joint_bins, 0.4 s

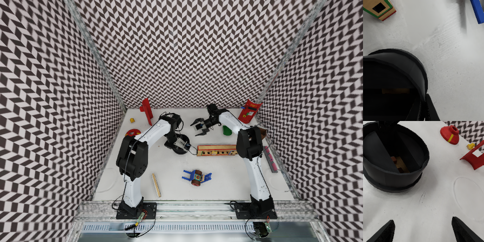R joints 17 141 120 -54 -52 -103, 454 -17 79, -9 80 -59, 81 41 43, 75. L joints -27 114 92 -68 13 93, 318 103 76, -13 -20 -97, -87 49 1, 6. Camera -44 66 797, 63 1 -78, 0 -100 -1

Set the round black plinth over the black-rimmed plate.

128 128 128 128 128 128 213 129 130 121 136 128 127 0
